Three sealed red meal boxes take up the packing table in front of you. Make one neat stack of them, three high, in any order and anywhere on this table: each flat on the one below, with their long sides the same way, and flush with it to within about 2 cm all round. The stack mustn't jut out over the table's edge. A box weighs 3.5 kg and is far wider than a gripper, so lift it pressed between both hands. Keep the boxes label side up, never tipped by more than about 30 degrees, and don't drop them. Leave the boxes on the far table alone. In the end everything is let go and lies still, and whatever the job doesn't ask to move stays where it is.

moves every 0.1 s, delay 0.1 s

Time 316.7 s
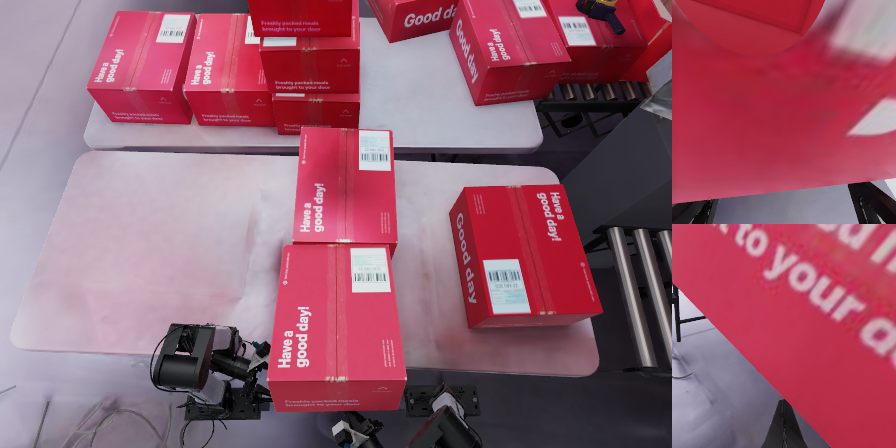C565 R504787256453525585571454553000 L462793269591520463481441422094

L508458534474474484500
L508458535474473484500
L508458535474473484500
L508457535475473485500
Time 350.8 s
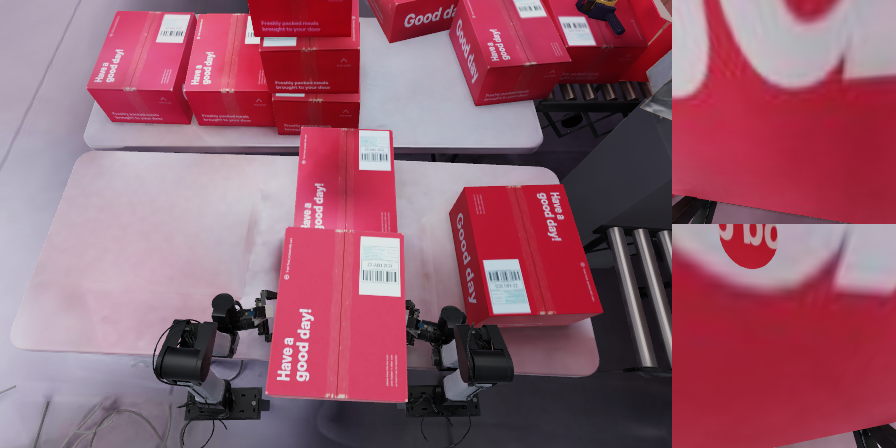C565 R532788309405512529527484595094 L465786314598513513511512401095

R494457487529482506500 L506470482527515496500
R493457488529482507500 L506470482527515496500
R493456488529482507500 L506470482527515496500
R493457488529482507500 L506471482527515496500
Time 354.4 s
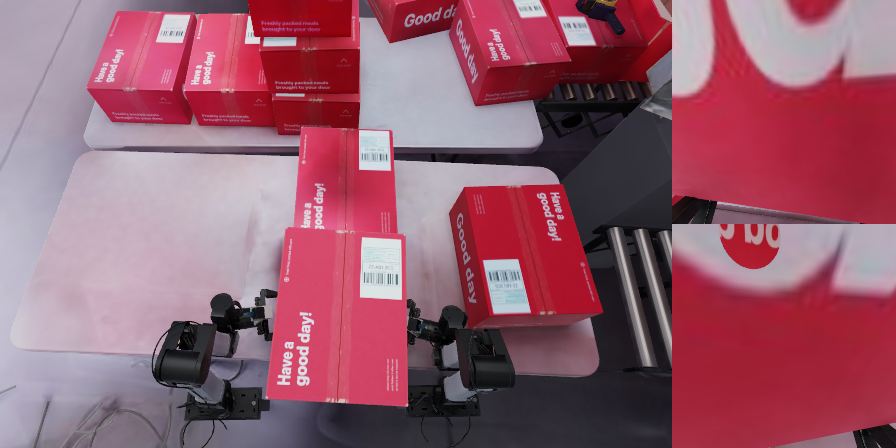C565 R532786310405511529526480594094 L465783314599511512510517402095

R496451492524484506500 L507471477520514497500
R496450492524484506500 L507471476519514497500
R496449493524485506500 L507470476519513497500
R497449493524486506500 L507472475518513497500
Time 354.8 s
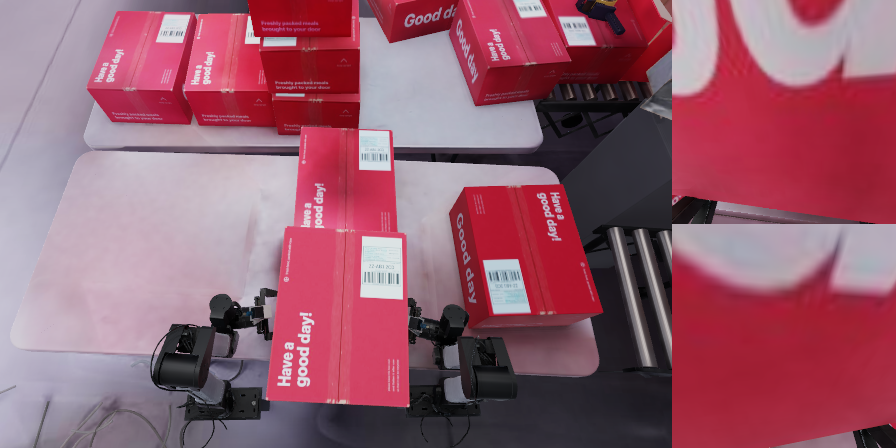C565 R532784310405510528526478594094 L465780314599510512510518402095

R497450494523486506500 L507475475517513497500
R497450495522486505500 L507475475517513497500
R498449496523487505500 L507474476518513497500
R498448496524488504500 L506471477519512497500
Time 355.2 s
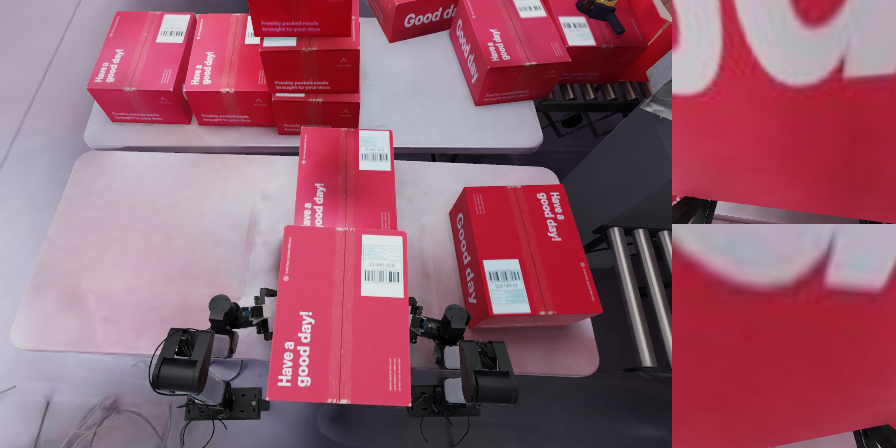C565 R532781310404508527525480595094 L465779314599509511510516402095

R498449497525488504500 L506469477520512497500
R498449497526489504500 L506468478520512497500
R498449498526489504500 L506469478521512498500
R498449498526490503500 L506469479521511498500
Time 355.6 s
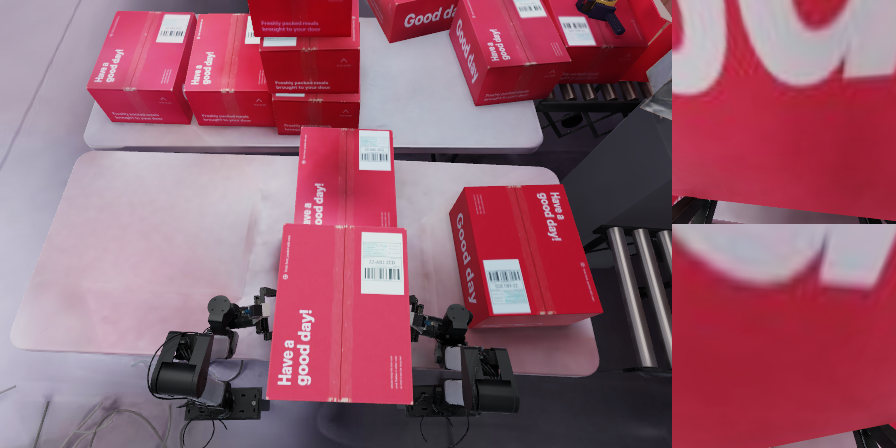C565 R533778310404506526525482595094 L466776313599508510509514401095

R499449499526490503500 L506469480521511498500
R499450499526491502500 L506470481521511498500
R499450498525492502500 L506471482520510498500
R499451499524492502500 L505470484520509498500
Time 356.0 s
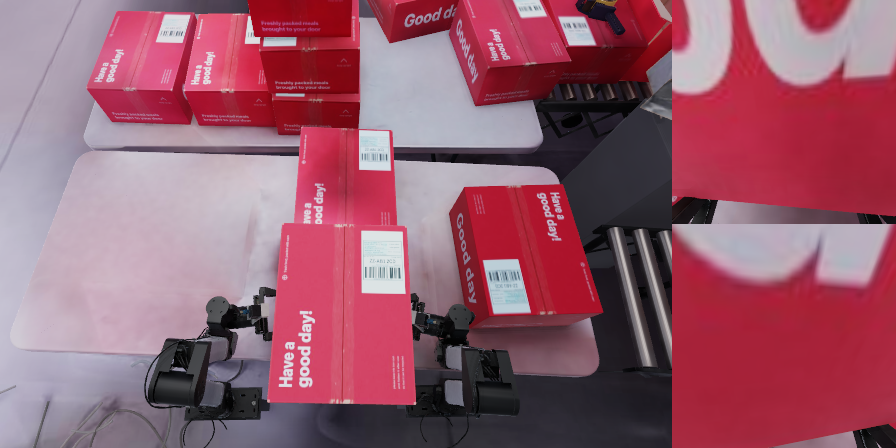C565 R533775310403504525524481595094 L466774313599507509508514401095

R499451499524493502500 L505469484520509498500
R499452500524493501500 L505469486520509498500
R499451500525494501500 L505469487520508498500
R499451500525494501500 L505468488521508498500
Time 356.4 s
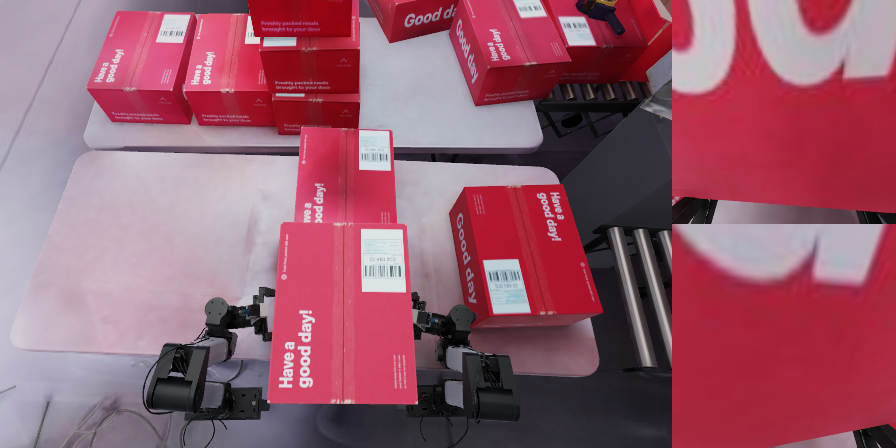C565 R533772310403503524523481596094 L466771312599506508507513401095

R500451501525494501500 L505467489521507498500
R500451501525495501500 L505466490522507498500
R500450501526495501500 L505465491522506498500
R500449500527496500500 L504464492523506498500
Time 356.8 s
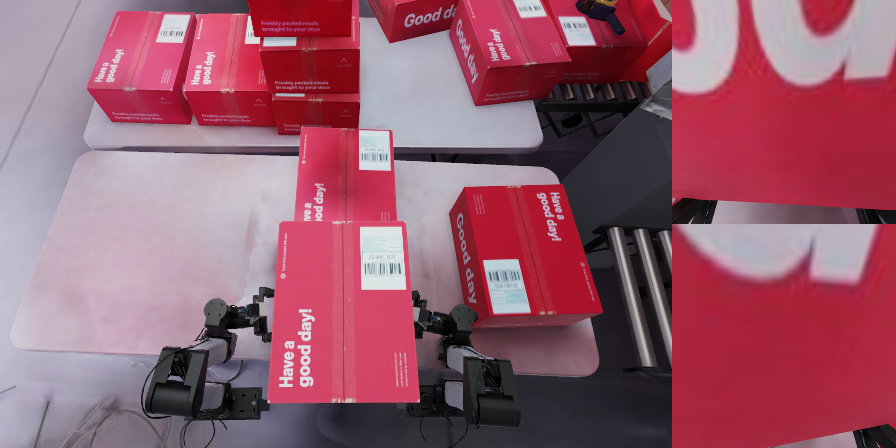C565 R533769311403502523522483596094 L466770311600505507506510401095

R500449500527496500500 L504464493524505498500
R500449500527497500500 L504464494524505498500
R500450501526497500500 L504464494523504498500
R500454501525497500500 L504466495523504498500
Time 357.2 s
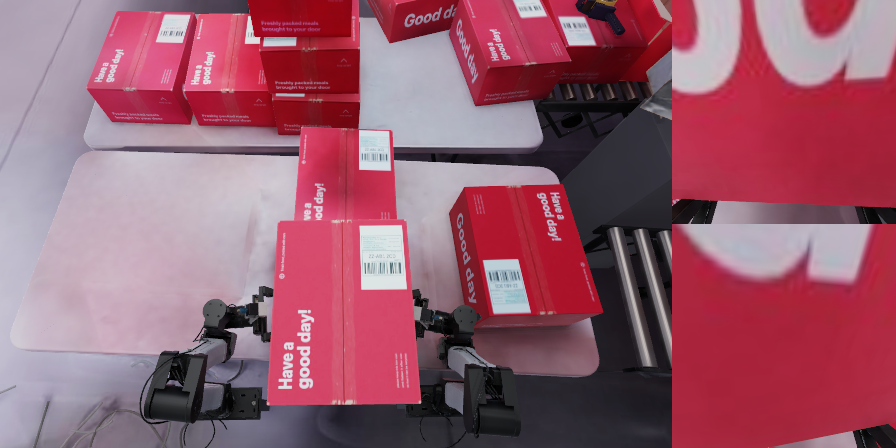C565 R534766310402501522521482596094 L466767311600504505505511401095

R500457501525497500500 L504469496522503498500
R499459501524498500500 L503471497522503498500
R499460501524498500500 L503472497522502498500
R499460501525498500500 L503473497523502498500
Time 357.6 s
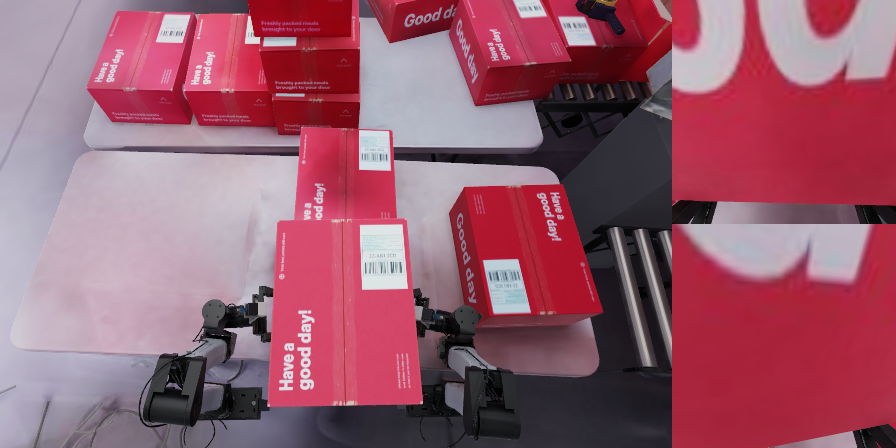C565 R534765310402501521521482596094 L466766310600504504504511401095

R499461501525498499500 L503473497523502498500
R499461501526498499500 L503473498524502498500
R499461501526498499500 L503474498524502499500
R499461502526498500500 L503475498524502499500
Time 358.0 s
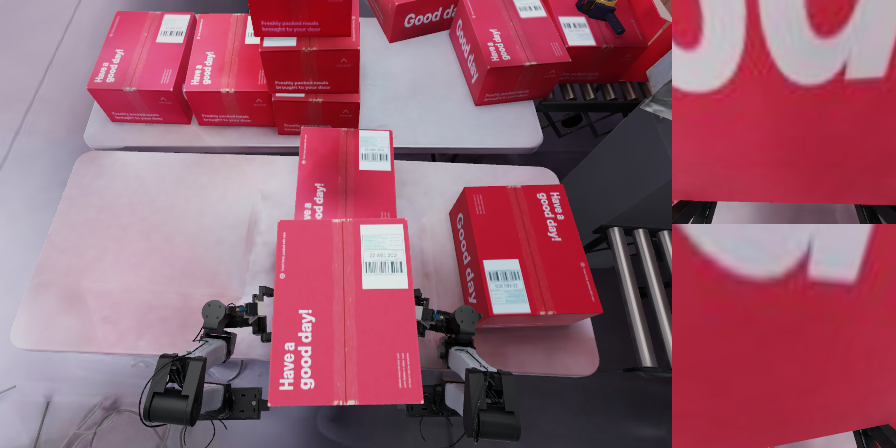C565 R534765310402501521521482596094 L466765310600503504503510401095

R499461502525498500500 L503475498523501499500
R499461502525498500500 L503474498523501499500
R499461502525498500500 L503474498523501498500
R499462502525498500500 L503475499523501498500
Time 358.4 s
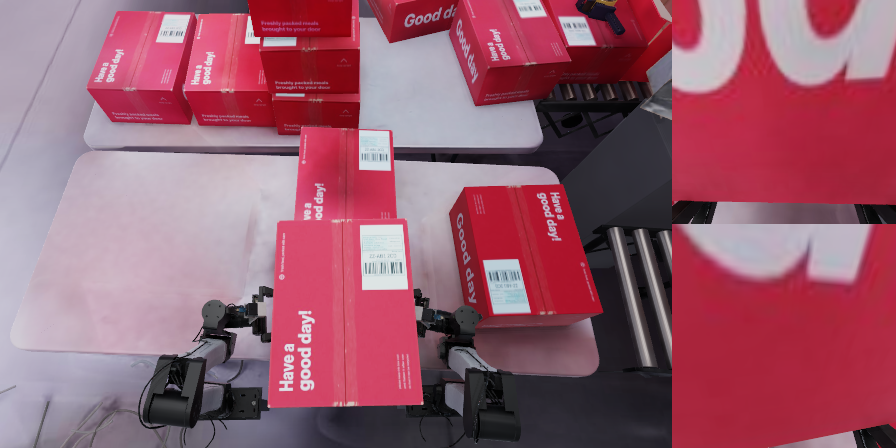C565 R534764310402500521521481596094 L466765310600503504503511401095

R499463502524498500500 L503475499523501498500
R499463502524498499500 L503476499522501498500
R499463502523498499500 L503477499521501499500
R499464502523498499500 L503477499521501499500
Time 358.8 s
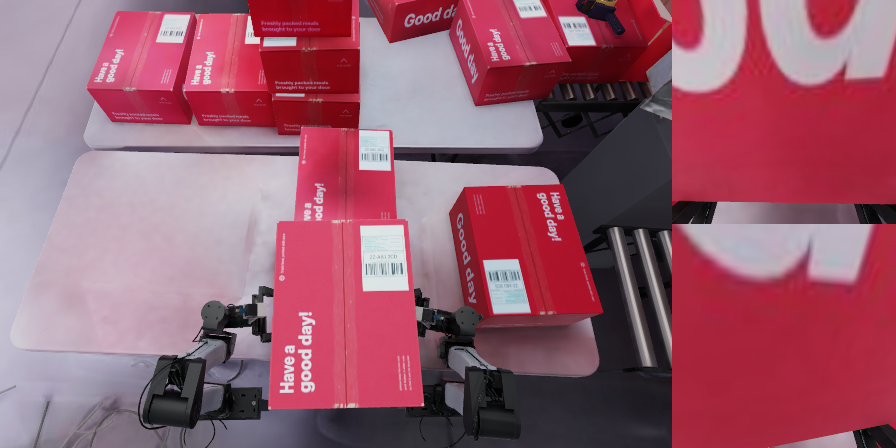C565 R534764310402500521521480596094 L466764310600503504503512401095

R499463502523498500500 L503478499521501499500
R499463502523498500500 L503476500522501498500
R499463502524498500500 L503476500522501498500
R499463502524498500500 L503476499522501498500
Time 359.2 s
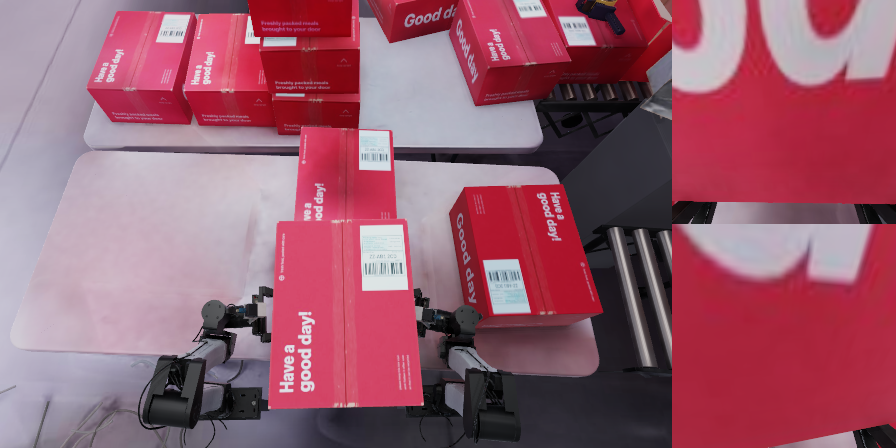C565 R534764310402500521520480596094 L466765310600503503503512401095

R499463501523499500500 L503476500522501498500
R499464501523499500500 L503477500521501499500
R499464501522499500500 L503478500521501499500
R499464501522499500500 L503478500521501499500
